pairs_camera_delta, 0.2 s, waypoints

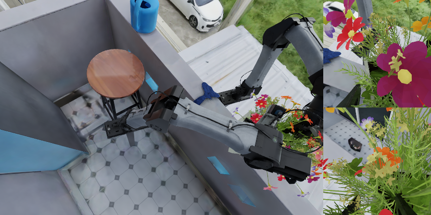R 445 140 551, -36 89 28, -93 -34 -14, 51. L 321 62 555, 45 -35 82, 84 48 -26, 53. Camera 777, 14 -34 -93

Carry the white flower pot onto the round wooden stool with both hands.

R: position x=-3 y=+8 z=+19 rotation rx=-0.2 ry=+0.1 rz=+1.6 grip=-10 | L: position x=-5 y=+5 z=+27 rotation rx=+1.6 ry=-2.9 rz=-3.6 grip=-12
